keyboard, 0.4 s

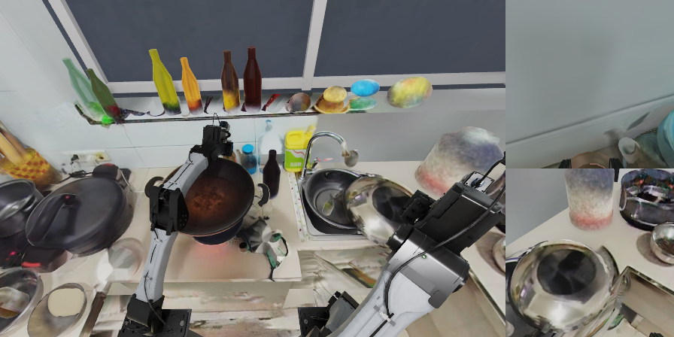R 403 413 252, 69 43 58, 64 -1 -77, 69. L -135 640 767, 25 52 82, 96 -1 -28, 25. Camera 812, -2 72 69, 100 3 0

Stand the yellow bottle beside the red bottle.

L> r1 z27
